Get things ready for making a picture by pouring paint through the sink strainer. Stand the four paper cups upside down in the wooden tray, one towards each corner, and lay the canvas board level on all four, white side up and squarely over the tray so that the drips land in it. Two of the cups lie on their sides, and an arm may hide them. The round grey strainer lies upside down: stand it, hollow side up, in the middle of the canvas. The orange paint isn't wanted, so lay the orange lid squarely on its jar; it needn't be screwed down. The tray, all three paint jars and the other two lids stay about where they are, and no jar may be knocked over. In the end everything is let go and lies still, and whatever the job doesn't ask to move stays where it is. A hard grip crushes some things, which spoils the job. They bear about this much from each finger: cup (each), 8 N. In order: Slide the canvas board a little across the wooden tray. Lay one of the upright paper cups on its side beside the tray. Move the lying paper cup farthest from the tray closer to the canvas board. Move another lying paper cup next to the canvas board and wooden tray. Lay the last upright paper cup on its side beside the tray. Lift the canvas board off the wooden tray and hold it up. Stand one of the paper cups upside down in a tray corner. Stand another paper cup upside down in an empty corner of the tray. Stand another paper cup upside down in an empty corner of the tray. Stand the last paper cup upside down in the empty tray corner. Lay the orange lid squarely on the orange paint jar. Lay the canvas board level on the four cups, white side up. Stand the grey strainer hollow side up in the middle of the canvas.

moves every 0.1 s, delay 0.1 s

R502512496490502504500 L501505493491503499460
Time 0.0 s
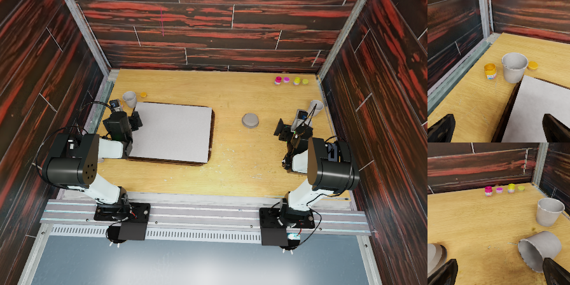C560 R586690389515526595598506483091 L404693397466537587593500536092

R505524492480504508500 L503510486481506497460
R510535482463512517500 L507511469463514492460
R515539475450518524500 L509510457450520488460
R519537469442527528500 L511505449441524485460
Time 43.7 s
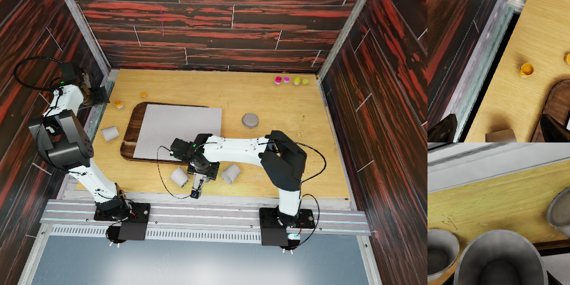C560 R493704334505599514403501526060 L377682406479583552593501537087

R494525503500501502500 L501502499
R492526504500501502500 L501502500
R499522501500501500500
R506517499499501497500 L501502499
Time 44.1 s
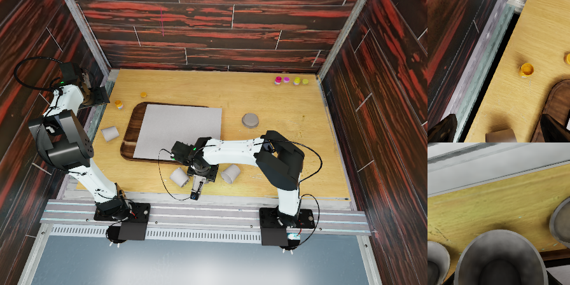C560 R492709334503599515403499526060 L377682406479583552593501537087

R507512498498501496500 L501502499
R504509499499501497500
R504508500499501498529
R503508500499501498528
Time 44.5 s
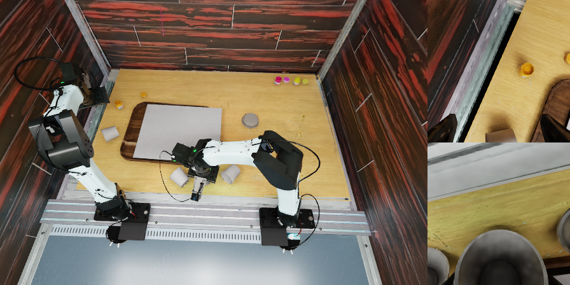C560 R493711333504599514403500526060 L377682406479583552593501537087

R503508500499501498516
R503507500
R503506500
R502505500
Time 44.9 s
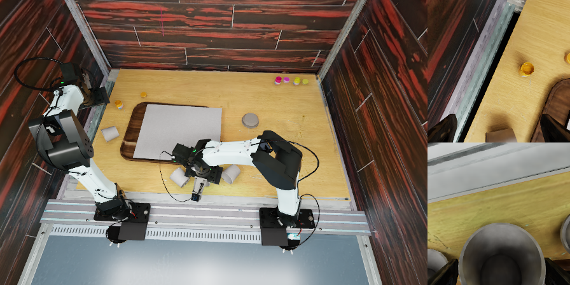C560 R493712333505599514403501526088 L377682405479583551593501537087

R499496500499507504500
R495488500498512509500
R494471499495528518500
R492452499493542527500
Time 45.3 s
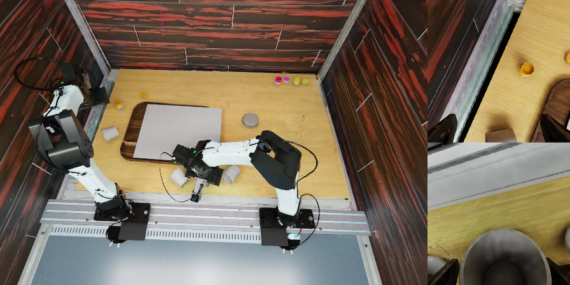C560 R493713332504599511405500532088 L377682405479583551593501537087

R492437500489553533500
R492433499485559535500
R496436500480561533500
R500438501475563532500
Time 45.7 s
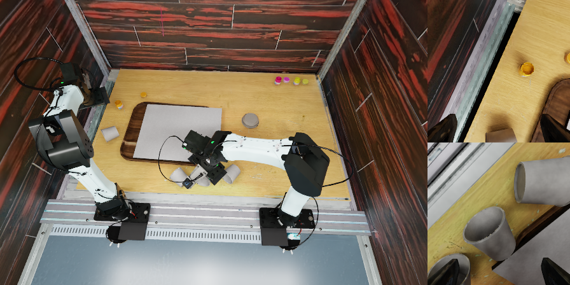C560 R493696334479598508434480573088 L377682405479583551593501537087

R503439507472563532460
R505439511470563533460
R507445521469562535475
R507450529469561538500
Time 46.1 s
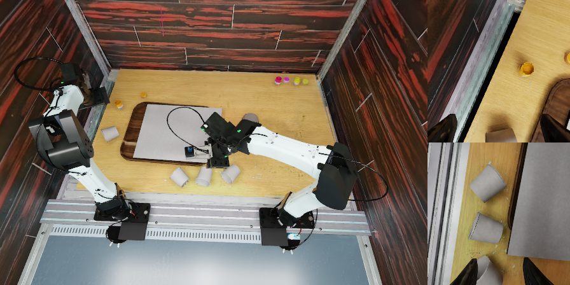C560 R496679338455589508497489599048 L377682405479583551593501537087

R510459542470560541500
R511462551471560544500
R511467556473556548500
R511467558476552550500
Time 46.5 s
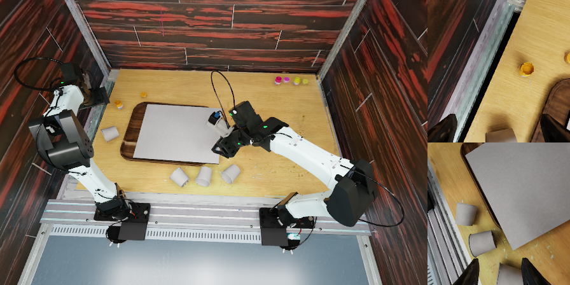C560 R505673352437575521556526578045 L377682405479583551593501537087

R508474554478544552500
R506478551481536553500
R503491542483528552500
R502500536484523551500
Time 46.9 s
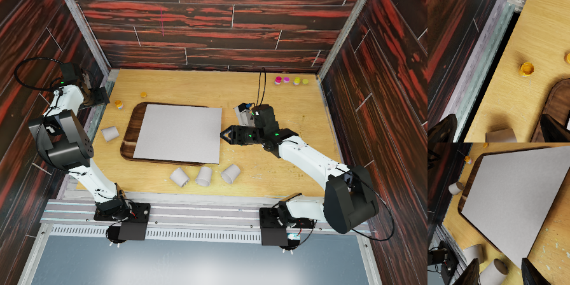C560 R514677364427557538569563536045 L377682405479583551593501537087

R498494530492515547500
R496479529502510544500
R501491516494511530500
R509515501479511517500
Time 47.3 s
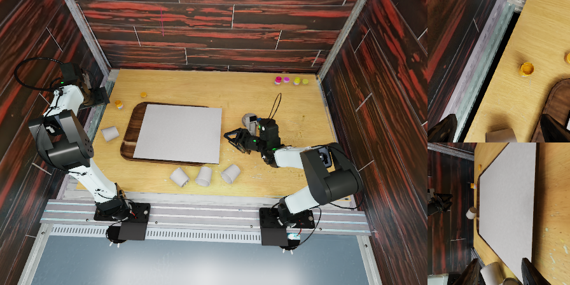C560 R517693370420539545544590500045 L377682405479583551593501537087

R509512497482508510500
R504501501490505506500
R499491504499502505500
R499488505503501504500
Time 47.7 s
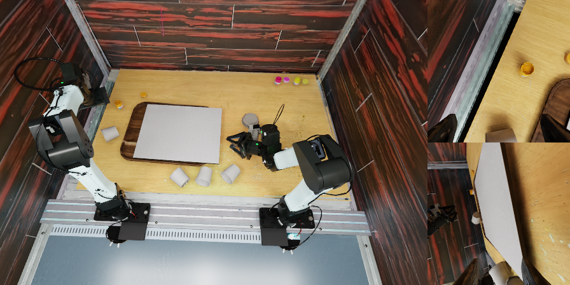C560 R520700369419538545531592478045 L377682405479583551593501537087

R499488506504501503500
R499488506505501502500
R499489506505501502500
R500490505505500502500
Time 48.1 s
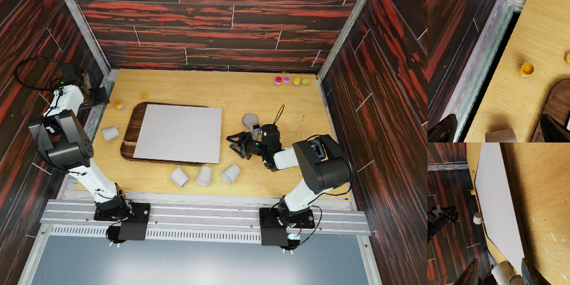C560 R520699369419538545530593477045 L377682405479583551593501537087

R500491505504500501500
R500494503
R499496501
R499496501
